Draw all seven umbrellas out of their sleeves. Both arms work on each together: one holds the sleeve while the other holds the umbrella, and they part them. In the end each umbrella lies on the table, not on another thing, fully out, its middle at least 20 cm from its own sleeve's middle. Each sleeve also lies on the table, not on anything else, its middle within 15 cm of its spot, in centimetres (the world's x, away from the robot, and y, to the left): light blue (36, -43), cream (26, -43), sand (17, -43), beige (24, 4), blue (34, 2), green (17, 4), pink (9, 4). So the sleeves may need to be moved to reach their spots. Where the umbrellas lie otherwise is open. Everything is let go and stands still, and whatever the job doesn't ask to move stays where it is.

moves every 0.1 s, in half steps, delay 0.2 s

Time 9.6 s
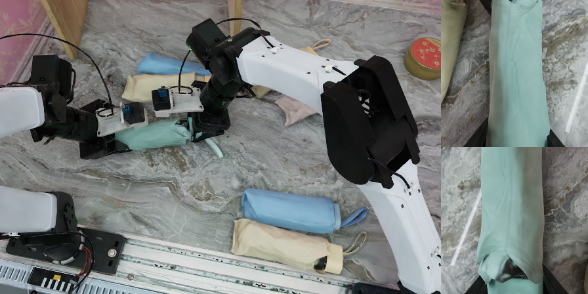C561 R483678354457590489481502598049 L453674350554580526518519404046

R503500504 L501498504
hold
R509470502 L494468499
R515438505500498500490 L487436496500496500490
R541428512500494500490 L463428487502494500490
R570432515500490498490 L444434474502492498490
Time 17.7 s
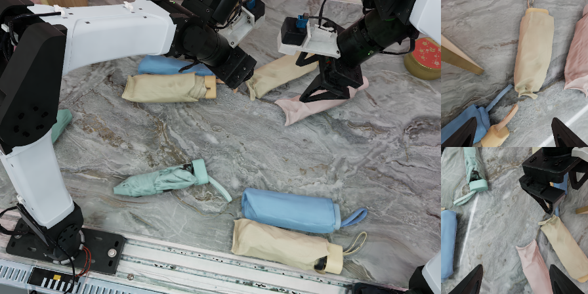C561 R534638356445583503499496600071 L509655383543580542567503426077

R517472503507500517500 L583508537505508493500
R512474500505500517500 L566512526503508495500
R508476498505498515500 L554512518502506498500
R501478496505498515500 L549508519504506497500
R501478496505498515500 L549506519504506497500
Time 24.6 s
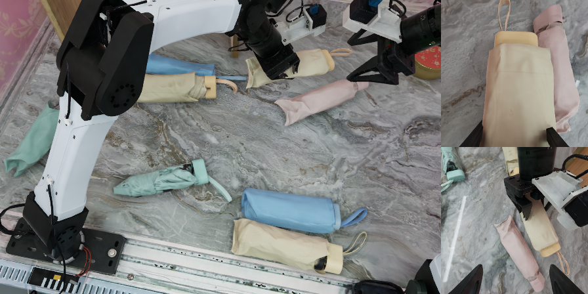C561 R556635366436575516512489599071 L536659385555583515531496405051

R510512510496498511500 L515444481506538487490
R508512509496498509500 L511458482502536489490
R510512510496500509500 L511462482502536491490
R506512509496500509500 L510464490502526489490
R506512509496500509500 L508464488502524489490
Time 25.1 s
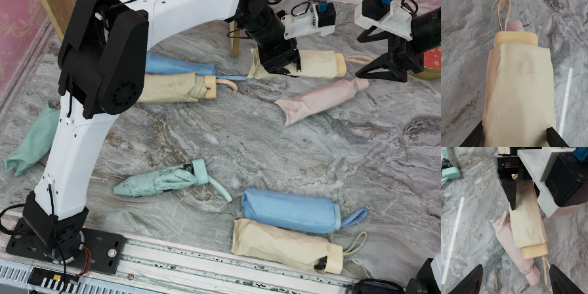C561 R560636369435574518514488598071 L539653381560580502506498400051

R506512509496498509500 L508462488500524490490
R508514511496498509500 L510460488500528490490
R511514512496500511500 L511458486500528490490
R505514507494498509500 L506462487500522490490
R499510504494498509500 L502466489498514490490
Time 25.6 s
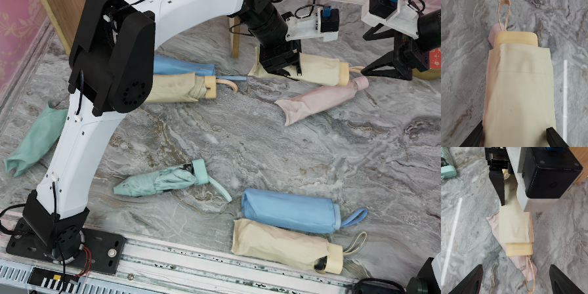C561 R563636370435573520516488598071 L540653378560580493491498400051

R494510503496496509500 L503466493498508490490
R492510502496496509500 L504466499498504490490
R492510502496498509500 L506466501498504490490
R492510502493498507500 L507464503498502488490
R494510501495498507500 L507468503500502490490
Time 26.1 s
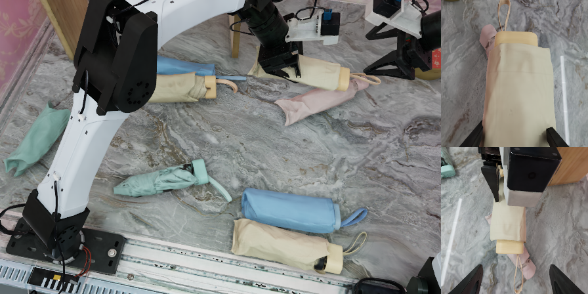C561 R564637371434573520516488598071 L540652377559580489484498401051

R496506501 L502480502499500494490
L502484500
L502486500
L502490500
L500494500
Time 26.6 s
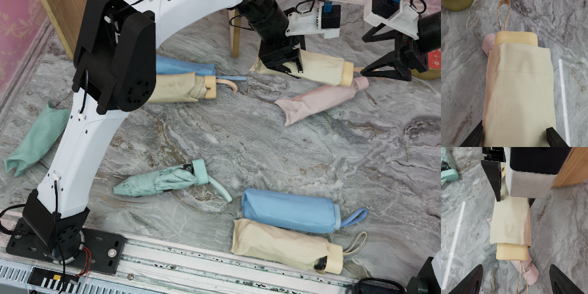C561 R563638371432571517516491598071 L541649377562578487483497401051

L500496500
L500496500
L500496500
L500496500
L500496500
L500496500
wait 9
R500512498498500500500
R499524494496500503500
R495534495
R493540495
R486542503
R483540507
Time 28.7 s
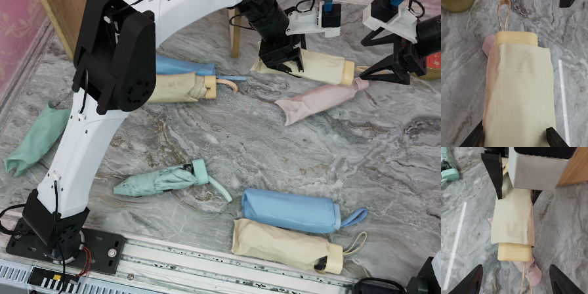C561 R563640370431571516516493598071 L541649377562577487483497401051

R483538507
R481534508
R479532506
R478530504
R478532502
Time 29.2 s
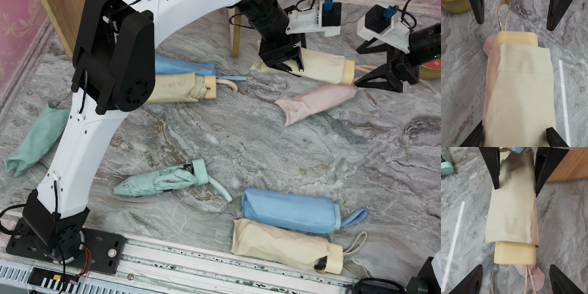C561 R563646371431571518516492598071 L541648377562577488483498401051

R480534502
R480534502494500503500
R482530502494500503500
R484524499
R485518497
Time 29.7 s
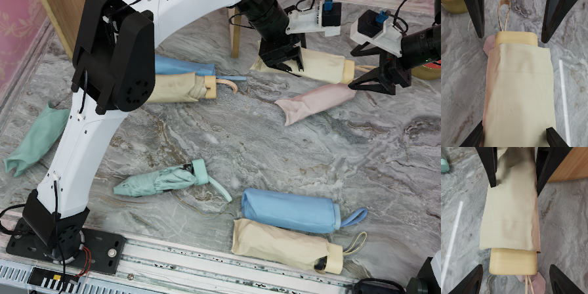C561 R561649372431571518516491598071 L541648377562577488483498401051

R485516495
R485516495
R487516494494498503500
R487514494
R493510497
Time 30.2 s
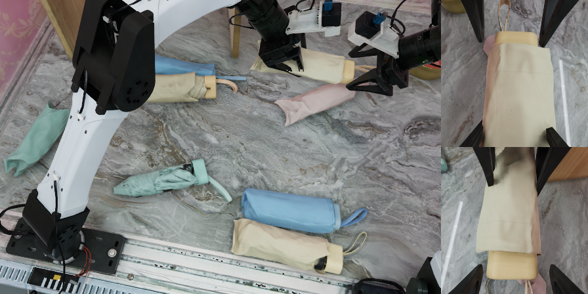C561 R560650372431570518517491598071 L541648377562577488483498401051

R496504499
R498498500500500500460
R500498500500500500460
R500498500500500500460
R500498500500500500460
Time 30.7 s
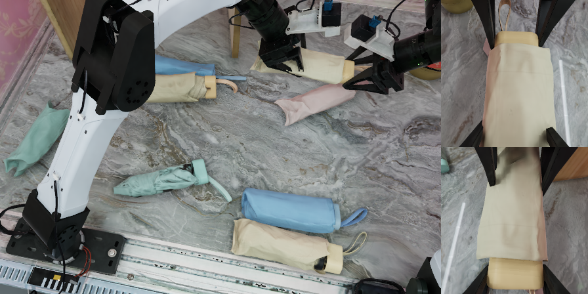C561 R559652372431570516516493598052 L541648377562577488483498401051

R500498500500500500460
R500498500500500500460
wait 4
R526498489500496500490 L470498494500498500490
R551496478500494500490 L440496487500494500490
R573494469500490500490 L417492482500490500490
R568488481506492499490 L438486494502492498490
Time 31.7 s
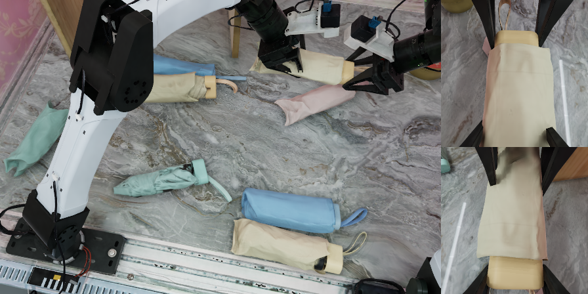C561 R559652370430570514515495599051 L539649376562578488484497401051

R573486486508492498490 L441486491502492498490
R576490483507490496490 L439494481500494498490
R583494476503486495490 L423498472498492498490
R580494482503494495490 L438498475496492499490
R569492490505500495490 L465500476496496499490
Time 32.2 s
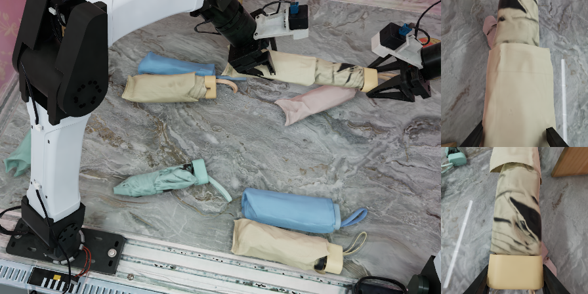C561 R570651366428568510509495599051 L525646373563577494491500400051

R559492499503510495490 L508508478496496501490
R553490508502520498490 L532520477494492503490
R559490519502532500490 L551528472493488504490
R567490528502540500490 L561528470495484505490
R575490530502548500490 L563528477495482505490
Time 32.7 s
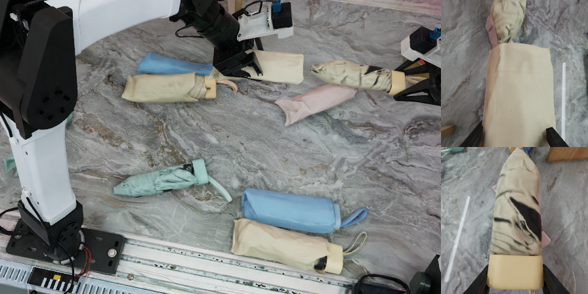C561 R583652366430570514515494599051 L521643370566575498496500400051

R576486532502550500490 L562526484497478507490
R574480534506550499490 L561530488497476507490
R575470538507550496490 L563534490497476507490
R577466540509550496490 L566538493497476507490
R579460541511552494490 L568542495498476509490
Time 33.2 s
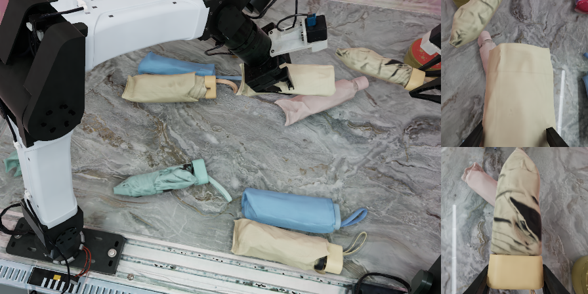C561 R595657371436571530542499591051 L534643362567575502503500400051

R581460541511552492490 L571544496498474509490
R583460541513552491490 L571542496498474509490
R588460542513552491490 L569540497500474508490
R590458543514552489490 L569540499499476506490
R592456545514554489490 L569542497500476508490
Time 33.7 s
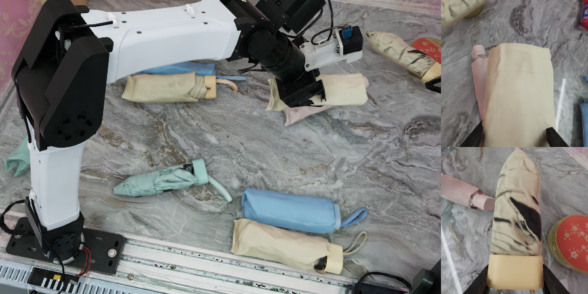C561 R607658376448572545567502574051 L547644357566575508512499401051

R594454545514554487490 L568544495500476508490
R594452545514554487490 L570546494500474508490
R599450546516554487490 L567548491500474508490
R601452547515554485490 L566550491500474508490
R603452549515554485490 L564552492500474510490
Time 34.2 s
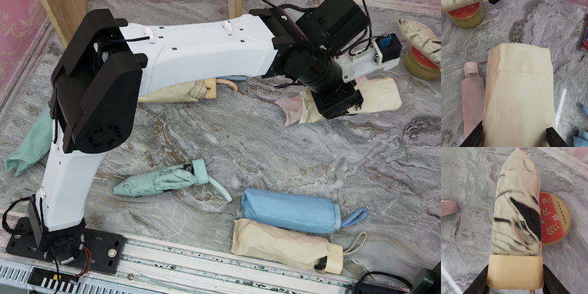C561 R620659382464575556586503551051 L561644353566574514522499403051

R606454551515556485490 L562554492498476513490
R610456554517556484490 L558560493498476513490
R615460555517554482490 L542576494499478515490
R614464553517554482490 L526594497499480516490
R601476545517544482490 L511612504499484516490
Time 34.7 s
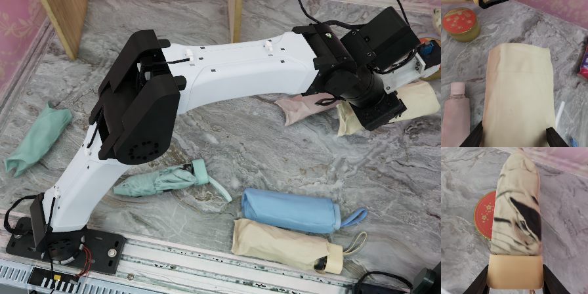C561 R632659387484576562597502523051 L575643348567572520531498405051

R588484542517536480490 L504620509501488514490
R572506535519526480490 L501630514502490512490
R561524533519518480490 L500642512502492512490
R552538528521512482490 L502650512502494510490
R546524526519508482490 L504624509504494509490
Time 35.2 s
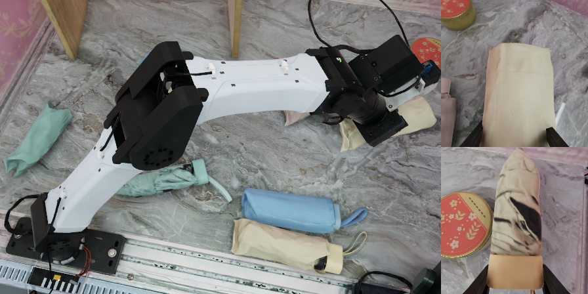C561 R641666390497578562600501503051 L577654347563574523536497407051

R544516526519508482490 L502602510504496507490
R547506530520506480490 L504582511503496506490
R543508524519506482490 L502570510503496506490
R541510521515506483490 L498572509504496509490
R537504513511506486490 L491574506502496512490
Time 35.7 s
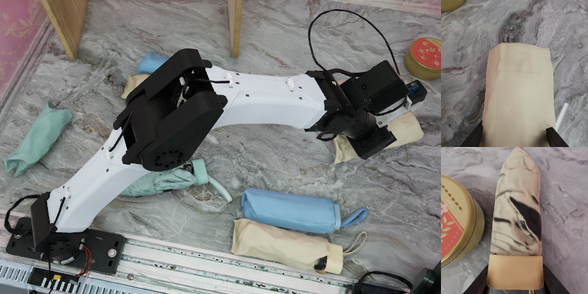C561 R642677392499576565600500502051 L578666347563574523537498407051

R534500508508506488490 L489574506501496514490
R531498504506508489490 L489572504501496514490
R531496504506508489490 L489570504501496514490
R531496504506508489490 L489542504500496512522
R531494504506506489490 L491502504502496508522
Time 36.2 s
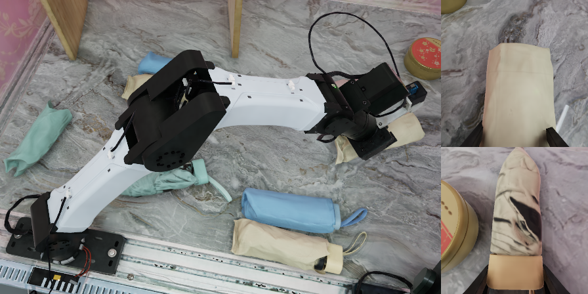C561 R643678393500574567600498502051 L578668348563574523537498407051

R527470503506506489522 L494436501503498504520
R523448502504506489522 L498386500
R518406500504504491520 L499358504
R510364500502504491500 L495346505
R504338497504500491500 L482380510
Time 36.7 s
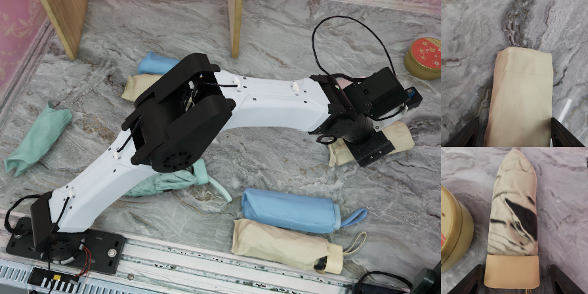C561 R644678393502574567600497500072 L577669349558578524538500408072

R504354501508500490500 L477416509
R496368493509496492500 L472444512
R489398486503494495500 L474456515
R470402473499486496500 L472458524500500500505
R455390468503478495500 L469458529502500498505
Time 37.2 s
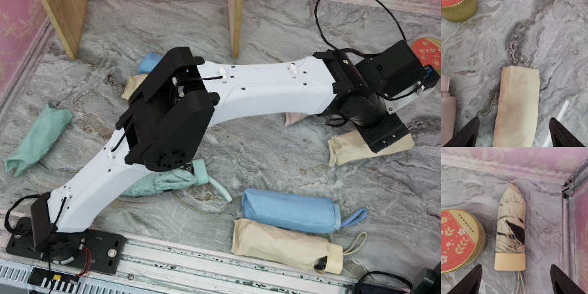C561 R645660393504573568600495500072 L577657349559577525539500408072

R448376465507474495500 L467458529
R439380461509468494485 L467458529
R430396455507464496485 L474454532503502493500
R439424459504470497492 L481450526504502491500
R434460454502468500500 L478452533504502491500
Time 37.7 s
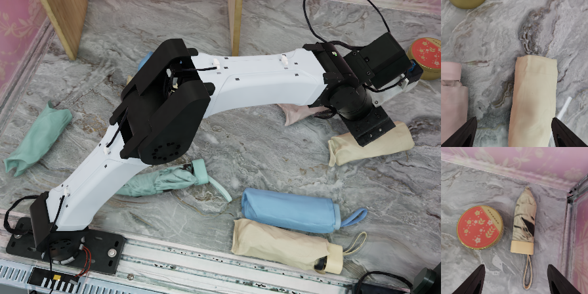C561 R638647388496574567599496511062 L571660354555580525540501409076

R424490448500466500500 L471454538504502491500
R415506441500462500500 L466456547504502489500
R433492458504468499500 L475452540504502489500
R434484466509466496500 L477452539504504489500
R428486465511464496500 L479452537506504489500
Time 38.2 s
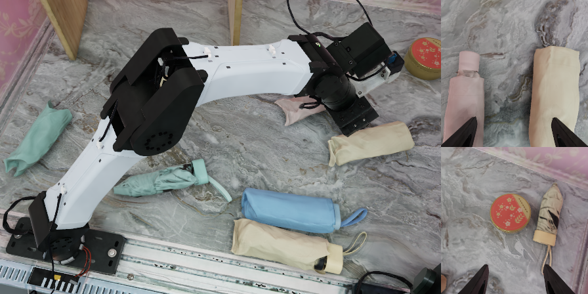C561 R627648378483576563596499527058 L565662361554581525542500409076

R421494459509462496500 L473458538504506491500
R435486470511468496500 L476456533504504491500
R445482478513472495500 L480452534506504491500
R453480481513474495500 L485452525506504491500
R454480483512476498500 L486452521506506491500
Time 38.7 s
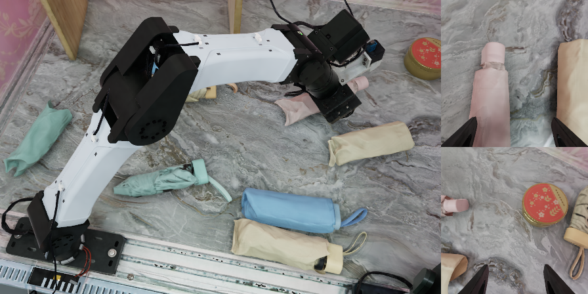C561 R615653370471576559590501543058 L560664368553581525543500410076

R458478486512478498500 L487450519504504491500
R463476487512480498500 L487450519504504491500
R465476488510482498500 L491448518504504489500
R469474490509484496500 L492450514504504491500
R469474490510484498500 L492450512504504491500
